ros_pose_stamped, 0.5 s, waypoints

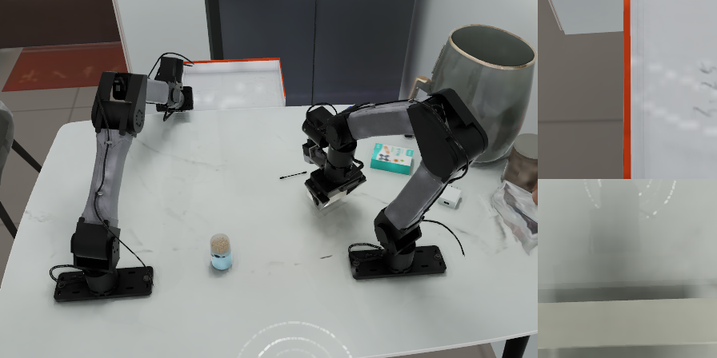R 179 -198 40, 16 4 -99, 47 -88 4, 78. L 637 179 15, 77 -4 -64, -4 -100 2, 3. Camera -735 3 967, 73 -4 -68, -8 -100 -2
right_pose: {position: {x: 0.1786, y: -0.1980, z: 0.0397}, orientation: {x: 0.966, y: 0.246, z: 0.084, w: 0.001}}
right_gripper: {position: 0.0780}
left_pose: {position: {x: 0.6366, y: 0.1788, z: 0.0152}, orientation: {x: 0.906, y: -0.013, z: 0.424, w: 0.017}}
left_gripper: {position: 0.0028}

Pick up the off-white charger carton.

right_pose: {position: {x: 0.1685, y: -0.1971, z: 0.0190}, orientation: {x: 0.964, y: 0.264, z: 0.021, w: -0.004}}
right_gripper: {position: 0.0757}
left_pose: {position: {x: 0.6367, y: 0.1789, z: 0.0152}, orientation: {x: 0.906, y: -0.012, z: 0.424, w: 0.017}}
left_gripper: {position: 0.0009}
